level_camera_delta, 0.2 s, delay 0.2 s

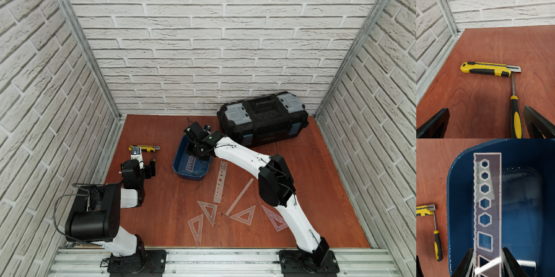R -62 780 537, -30 85 43, 90 40 -17, 30. L -306 796 496, -20 43 88, 98 12 16, 89. Camera 878, 0 78 62, 100 0 0

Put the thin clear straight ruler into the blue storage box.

R492549502502502500470 L500500500
